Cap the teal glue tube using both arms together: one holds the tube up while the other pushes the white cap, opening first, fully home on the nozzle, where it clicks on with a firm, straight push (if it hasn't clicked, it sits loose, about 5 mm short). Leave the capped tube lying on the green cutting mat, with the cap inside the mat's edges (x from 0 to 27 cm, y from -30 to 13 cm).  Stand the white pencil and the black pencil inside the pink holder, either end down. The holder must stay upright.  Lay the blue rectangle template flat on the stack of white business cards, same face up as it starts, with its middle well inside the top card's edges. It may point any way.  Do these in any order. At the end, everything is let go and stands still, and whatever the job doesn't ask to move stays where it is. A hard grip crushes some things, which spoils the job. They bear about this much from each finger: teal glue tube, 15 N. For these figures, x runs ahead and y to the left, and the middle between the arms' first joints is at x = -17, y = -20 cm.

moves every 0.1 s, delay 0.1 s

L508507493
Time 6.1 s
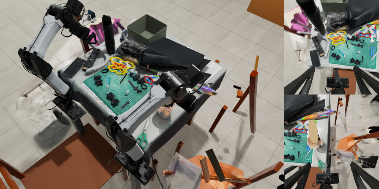C554 R537689381531589535573501432095 L422687481531587537577500436095

L517514487500501500500
L532525475501501499489
L542530468503500497489
L548533466504498495487
L551532469505495494493
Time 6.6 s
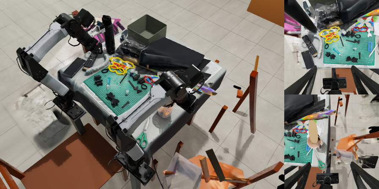C554 R537689381531589535573501432095 L433698469532589532571500429083

L552532473506493493489
L554532473506492493492
L555533474505492493489
L557535474505492493493
L557537473504492493489
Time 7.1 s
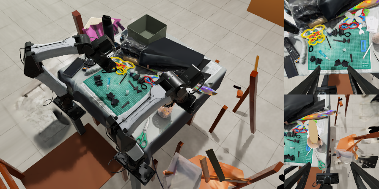C554 R537689381531589535573501432095 L454714452534588533567502426066

L557537471504493492492
L558536470504494492491
L558536469504494492495
L558537468504495492500
L559535467504495492500
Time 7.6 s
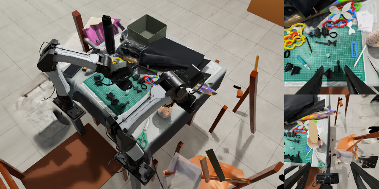C554 R537689381531589535573501432095 L476736434535587535566504425053

L559527469503496490500
L558521471503496490500
L545513480502496491500
L534508487502497492500
L519502496502497494500
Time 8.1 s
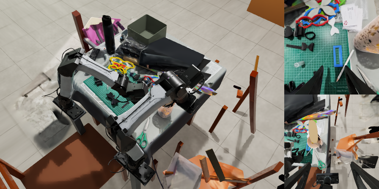C554 R537689381531589535573501432095 L493748422539585536566502425053

L512497500502497496500
L508496501502497497500
L507496501502497498500
L504498501503498499500
L504499501503498499500
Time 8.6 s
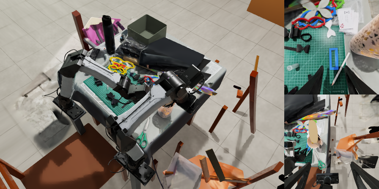C554 R537689381531589535573501432095 L497748421541583536567499426053

L502500502
L501500502
hold
hold
hold
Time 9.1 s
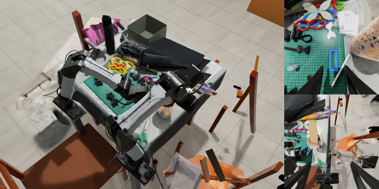C554 R537689381531589535573501432095 L497748421542582539568500427053

hold
hold
L502509502
L505518505499500500500
L508530507
L510537508498501499500
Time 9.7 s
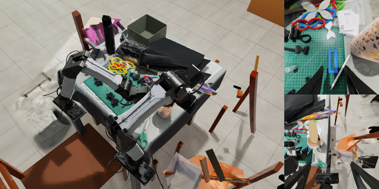C554 R537689381531589535573501432095 L499750421542582539568500427053

L506535508
L503529506
L502517501498502500500
L501509499498503500500
L499506499498503500500
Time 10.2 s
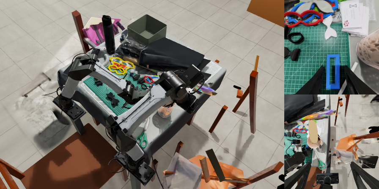C554 R537689381531589535573501432095 L501760424542582540569500428053

L498506499498503501500
L496507499498502502500
L495507499498502502500
L495506500498502502500
L497505500
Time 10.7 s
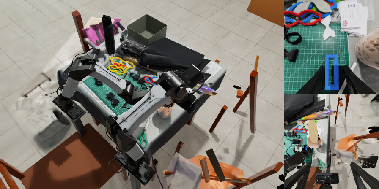C554 R537689381531589535573501432095 L501761424542582539568499427053

hold
hold
hold
hold
L500500500500500500495
L500500500500500500495
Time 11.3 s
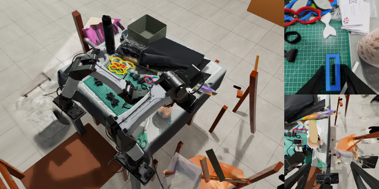C554 R537689381531589535573501432095 L501762424542582538568499426051

L500500500500500500494
L500500499500500500494
L500500499500500500494
L500500499500500500494
L500500499500500500494
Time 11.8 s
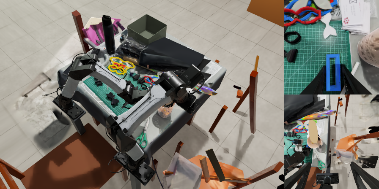C554 R537689381531589535573501432095 L501762424542582538568499426041

L500500499500500500494
L500500499500500500494
L500500500500500500494
L500500500500500500494
L500500500500500500494
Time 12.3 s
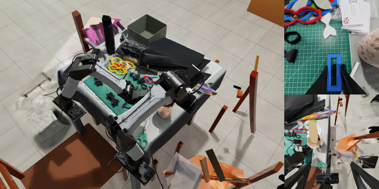C554 R537689381531589535573501432095 L501762424542583538568499426032

L500500500500500500495
L500500500500500500495
L500490500500500500507
L500480500
L503474507500505500500
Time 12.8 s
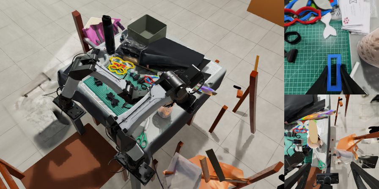C554 R537689381531589535573501432095 L501762424542583538567500426031

L506468513500509499500
L517467526500521498500
L527469535500531497500
L542474534501541496500
L554476527501549495500
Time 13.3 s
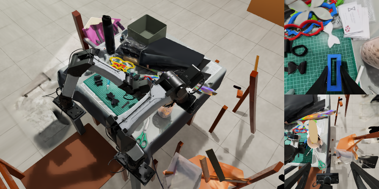C554 R537689381531589535573501432095 L503758434544585529554500416031

L570475512501555494500
L574482502501558495500
L565489492501555498500
L553494486501551500500
L537502482501542502500
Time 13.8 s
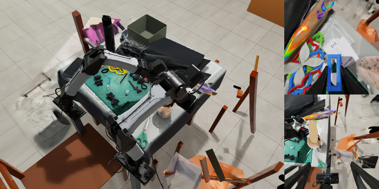C554 R537689381531589535573501432095 L530751443558581499500499400031

L526509482500534503500
L508520485499523505500
L498525490498514504500
L491519493498508504500
L495508496499505501500
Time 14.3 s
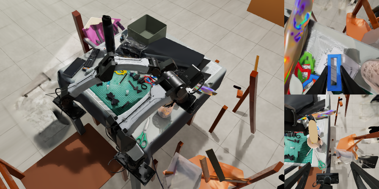C554 R537689381531589535573501432095 L539757438552583481467499406031

L499501498499503499500
hold
hold
L503496500
L503495500
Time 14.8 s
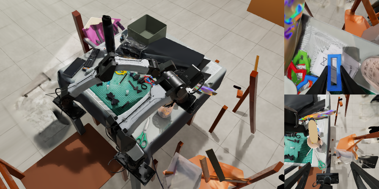C554 R537689381531589535573501432095 L538758438551584480466498406031

L503496501
L502497501
L502497500
L501497500
L501498500
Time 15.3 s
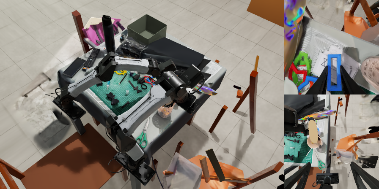C554 R537689381531589535573501432095 L539758438552583479465498406031

L501498500
hold
hold
hold
L501498500
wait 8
L499505501
L499510503
L499510503
L498510502
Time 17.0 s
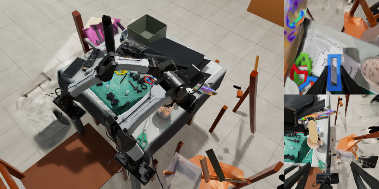C554 R537689381531589535573501432095 L540757438553582479465499406031

L498511502500500502514
L497511502500500502505
L497511502500500502515
L497511502500500502511
L497511502500500502508
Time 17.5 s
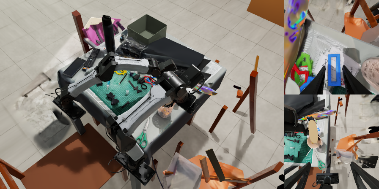C554 R537689381531589535573501432095 L540757438553582479465499406047

L497511501
L497510500
L498507499
L499494500
L500481500
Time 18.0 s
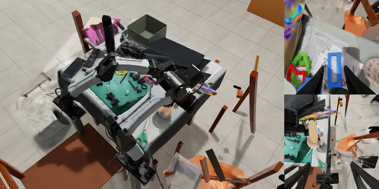C554 R537689381531589535573501432095 L539759438552583479465498406051

R489506505501499499494 L493477503499496501500
R478511509502498498494 L486474506499493502500
R459521519504497496485 L464476513497484505500
R449524526507497494488 L448469520496475506500
R446528534509499493482 L433466528495466507496
